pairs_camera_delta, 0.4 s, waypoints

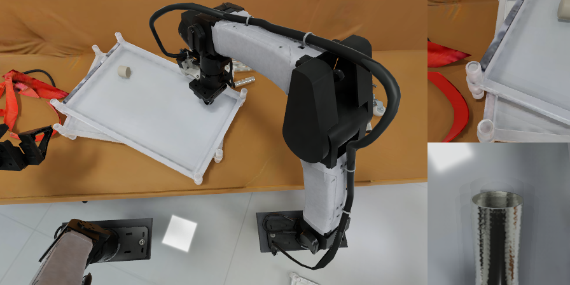R -14 -128 588, -8 32 94, 67 -68 29, 19. L -403 -26 425, 4 -58 81, 100 7 0, 91. Camera 567, 4 -36 -93

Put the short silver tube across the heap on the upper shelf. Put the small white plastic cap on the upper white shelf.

R: position x=+0 y=+0 z=-1 rotation rx=-0.1 ry=-0.6 rz=+0.2 grip=+13 | L: position x=+0 y=+0 z=+0 grip=+1
